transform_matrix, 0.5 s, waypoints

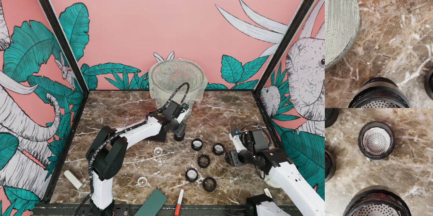R 218 -254 126, 45 12 -89, 25 -97 0, 53. L 381 -18 123, 47 -40 -79, -64 -77 0, 52. Camera -141 64 890, 64 0 -77, 1 -100 0
right matrix: 0.859 0.246 0.448 0.218 0.217 -0.969 0.115 -0.254 0.463 -0.001 -0.887 0.126; gripper: 0.053
left matrix: 0.606 -0.643 0.468 0.381 -0.506 -0.766 -0.397 -0.018 0.614 0.004 -0.789 0.123; gripper: 0.052

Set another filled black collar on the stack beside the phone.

right matrix: 0.862 0.240 0.446 0.217 0.213 -0.971 0.110 -0.254 0.460 0.000 -0.888 0.125; gripper: 0.012
left matrix: 0.618 -0.643 0.452 0.384 -0.515 -0.765 -0.386 -0.019 0.594 0.005 -0.804 0.100; gripper: 0.012
